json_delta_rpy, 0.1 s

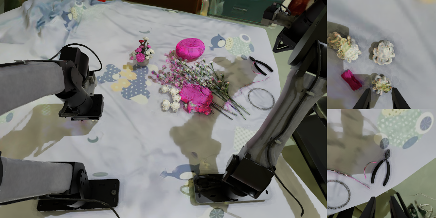R 427 -431 119, 26 10 -96, 73 -68 12, 23. L 229 196 28, 18 0 -98, -1 -100 0, 32. Camera -80 -2 562, 52 -4 -85, -5 -100 2

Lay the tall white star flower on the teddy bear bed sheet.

{"right": {"grip": 0.24}, "left": {"position": {"x": 15.8, "y": -7.2, "z": 11.5}, "rotation": {"roll": 0.6, "pitch": -1.5, "yaw": -0.1}, "grip": 0.36}}
